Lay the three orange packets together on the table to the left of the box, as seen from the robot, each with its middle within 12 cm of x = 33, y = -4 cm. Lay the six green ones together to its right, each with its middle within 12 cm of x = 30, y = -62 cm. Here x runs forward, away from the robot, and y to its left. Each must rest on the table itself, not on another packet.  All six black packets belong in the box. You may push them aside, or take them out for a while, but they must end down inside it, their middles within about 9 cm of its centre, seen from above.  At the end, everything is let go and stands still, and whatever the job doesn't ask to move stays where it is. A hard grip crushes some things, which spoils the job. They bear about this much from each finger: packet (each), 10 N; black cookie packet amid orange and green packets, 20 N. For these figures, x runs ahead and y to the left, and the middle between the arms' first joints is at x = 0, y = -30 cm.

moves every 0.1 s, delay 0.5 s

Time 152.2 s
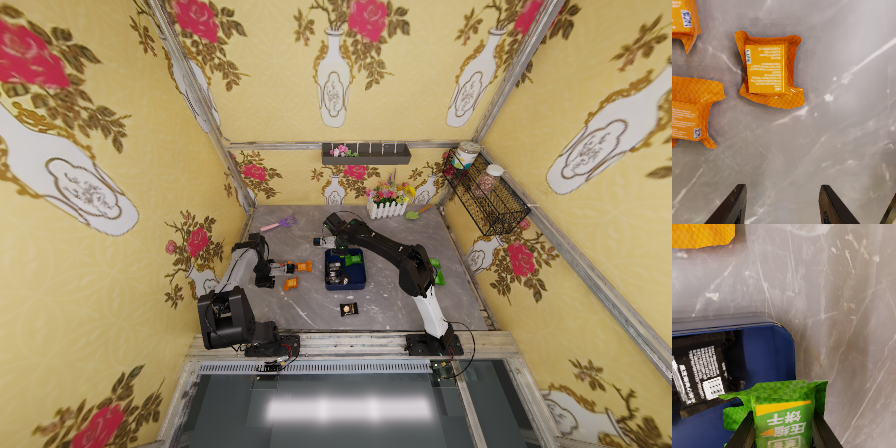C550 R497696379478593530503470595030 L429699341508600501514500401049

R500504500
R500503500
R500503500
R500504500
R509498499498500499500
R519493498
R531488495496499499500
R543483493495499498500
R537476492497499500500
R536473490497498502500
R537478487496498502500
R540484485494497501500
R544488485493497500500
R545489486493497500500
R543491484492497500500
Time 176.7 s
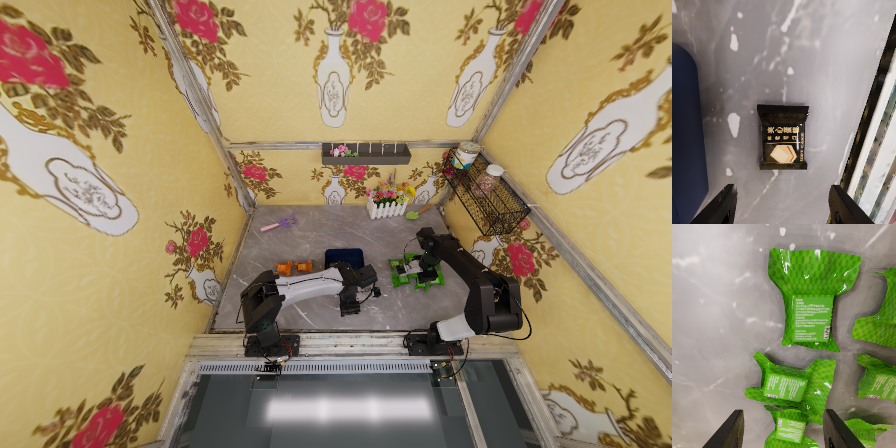C550 R586702346500600496493504600049 L510702318509600501513500401062

R500491503503500500500
R500493502
R500497501
hold
hold
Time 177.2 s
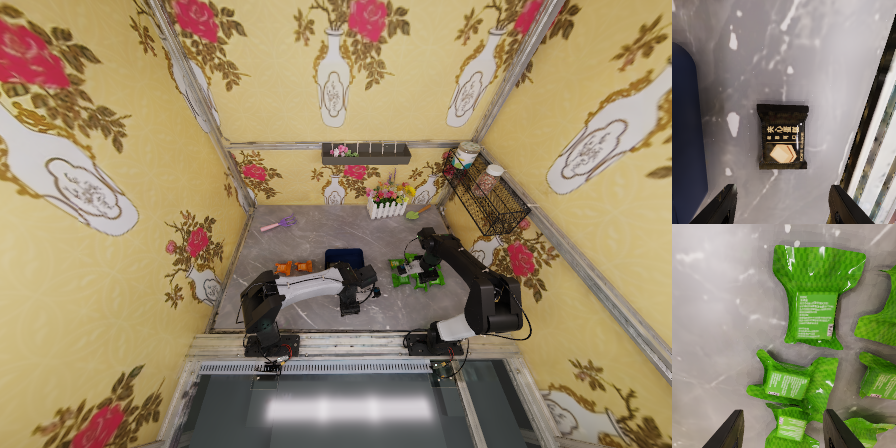C550 R586701346500600496492504600049 L510702318509600501513500401062

hold
hold
L500503501
L500506501
L501508502
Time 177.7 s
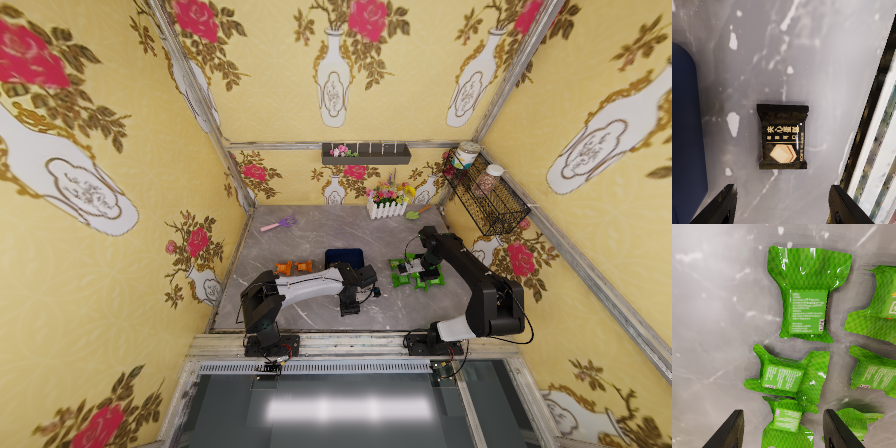C550 R586699347500600498492502600049 L510702318509600501513500401062

L502507503
L503508503
L503510503
L503510503
L503511504
L504511504
L503511504
L503511504
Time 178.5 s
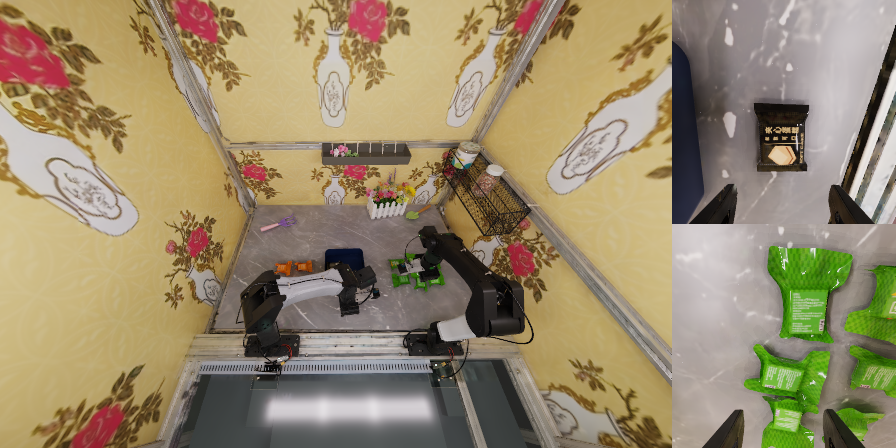C550 R586699347500600498492502600049 L509705318508600501513500401062

L503511504
L503510504
L503511504
L503511504
L503511503
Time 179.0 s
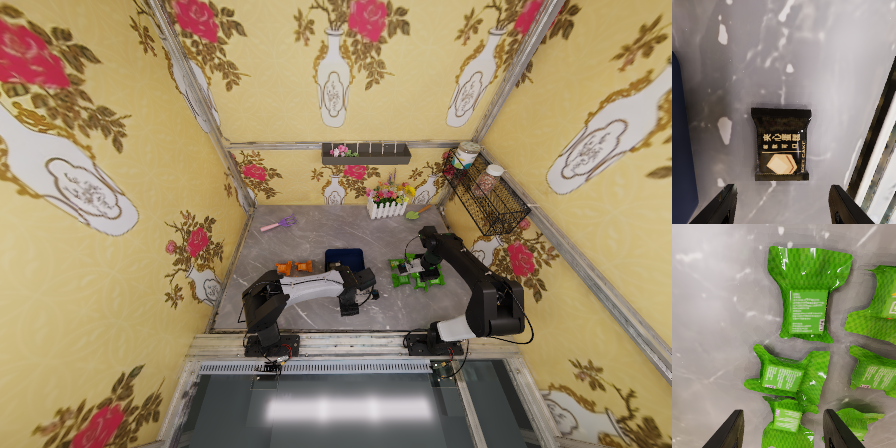C550 R586699347500600498492502600049 L509708318508600501513500401062

L503511503
L503511504
L502510504
L502511504
L503511503
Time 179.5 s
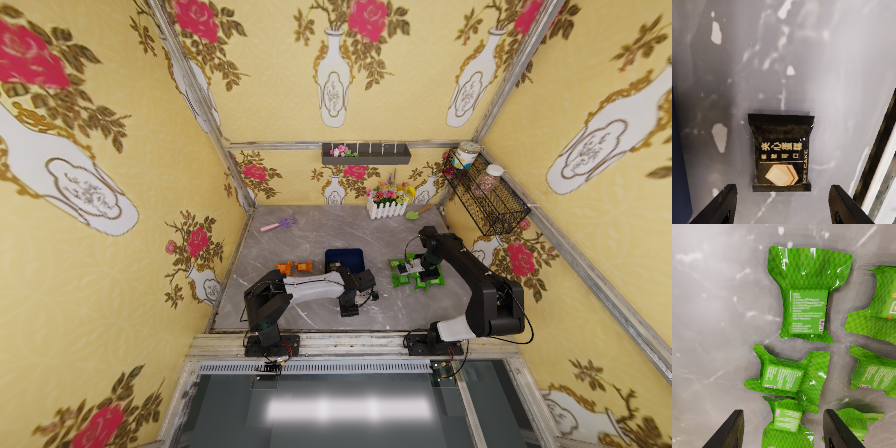C550 R586699347500600498492502600049 L509711318508600501513500401062

L503511503
L503511503
L502510504
L502510504
L502510504
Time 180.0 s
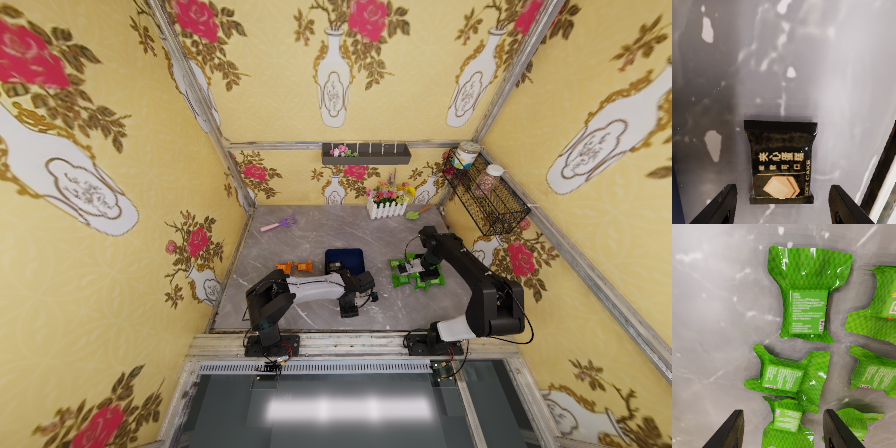C550 R586699347500600498492502600049 L509714318508600501513500401062

L503510503
L503510503
L502510503
L502510503
L502509503
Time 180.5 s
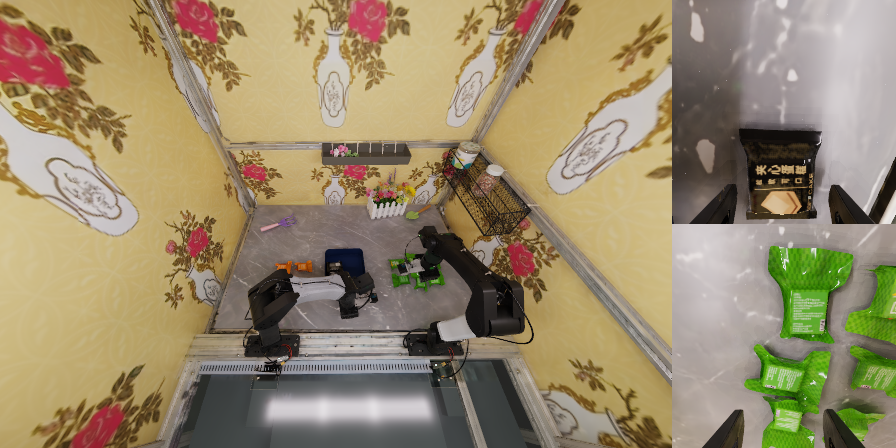C550 R586699347500600498492502600049 L509717318508600501513500401062

L502509503
L502508503
L501508503
L500500500
hold
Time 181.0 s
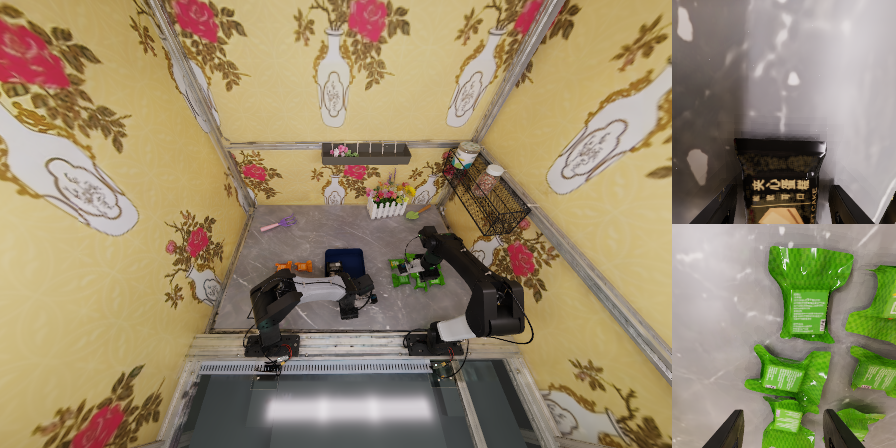C550 R586699347500600498492502600049 L509720318509600501513500401062

L500499500
hold
L500500500500500500495
L500499500500500500495
L500499500500500500495
L500499500500500500495
L500500500500500500495
L500499500500500500495
L500499500500500500495
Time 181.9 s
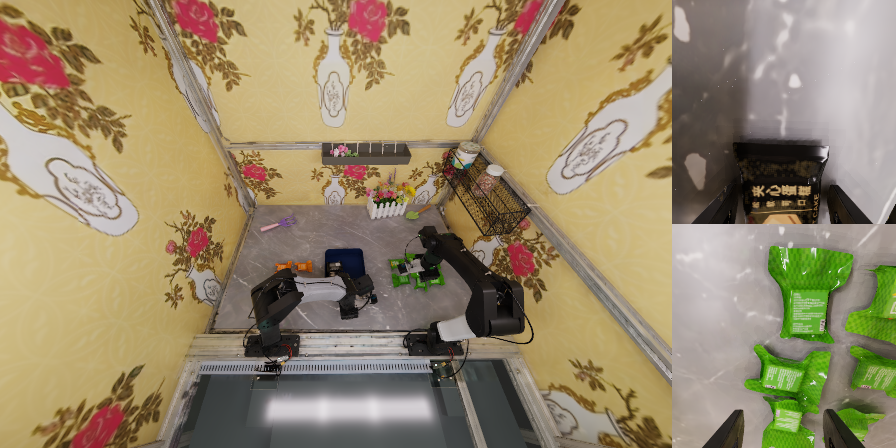C550 R586699347500600498492502600049 L509720318508600501513500401057

L500500500500500500495
L500500500500500500495
hold
L500500500
hold
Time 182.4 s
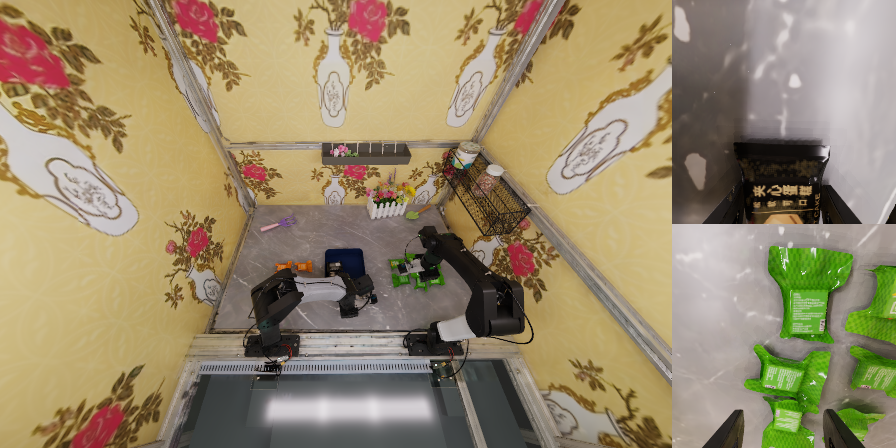C550 R586699347500600498492502600049 L509720318508600501513500401049

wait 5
L500499500500500500505
L500499500500500500505
L500499500500500500496
L500499501500500500495
L500499501500500500495
hold
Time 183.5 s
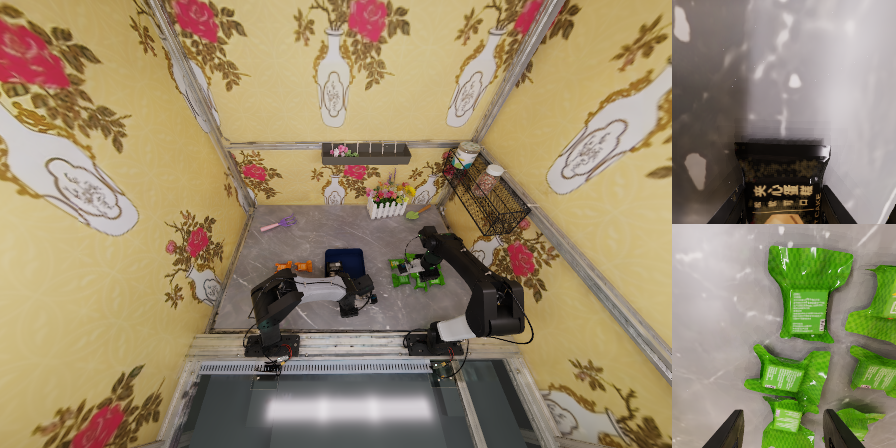C550 R586699347500600498492502600049 L509720318508600501513500401048

hold
hold
L501495501501500498500
L501490501502500496500
L501483501503500494500
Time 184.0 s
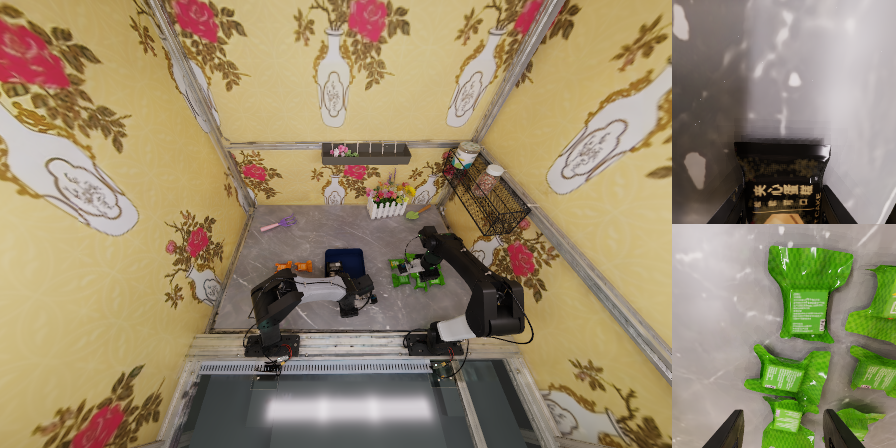C550 R586699347500600498492502600049 L509720318508600501513500401047

L501477501503500492500
L501473501504500491500
L500471500504500490500
L500469499505500489500
L500466500505500488500
L501463500505500487500
L501462501506500486500
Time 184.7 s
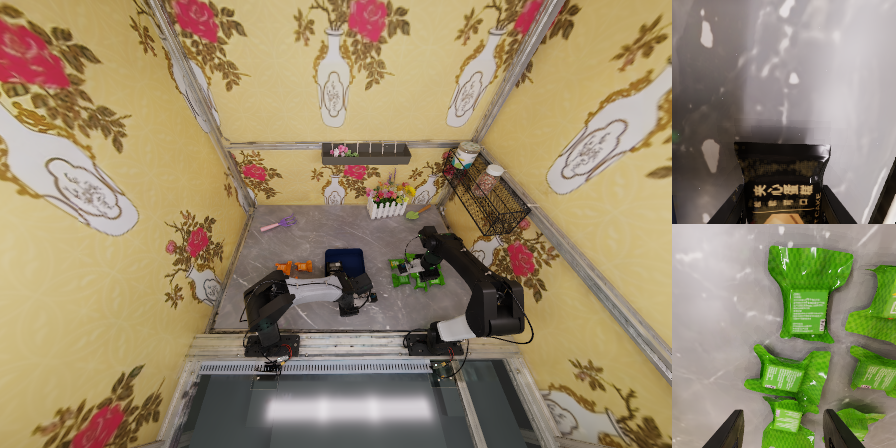C550 R586699347500600498492502600049 L510713318515599504513502401047

L501475500504500490500
L500489499502500495500
hold
L501503500
L501503500
